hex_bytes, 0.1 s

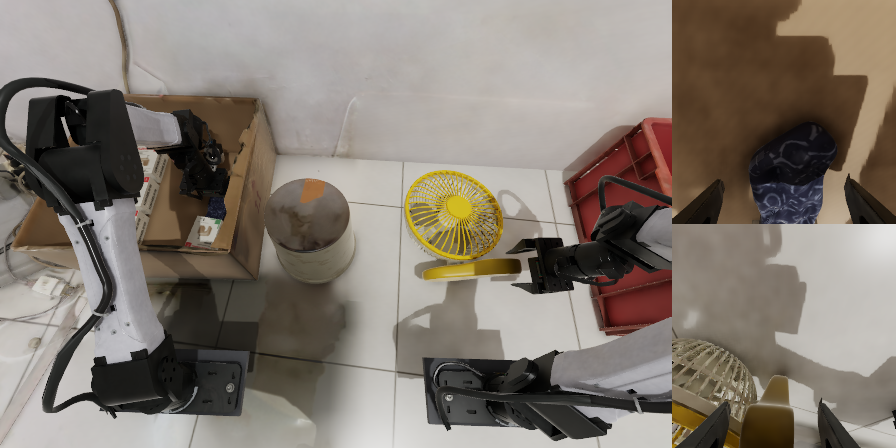R 377 626 175, -31 94 15, 6 18 -98, 61. L -328 695 392, 0 100 -2, 100 -1 -6, 83. Camera 724, -1 91 41, 100 1 0

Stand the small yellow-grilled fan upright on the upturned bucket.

8047FC7FD7F87FC80263F80080080080080080015A
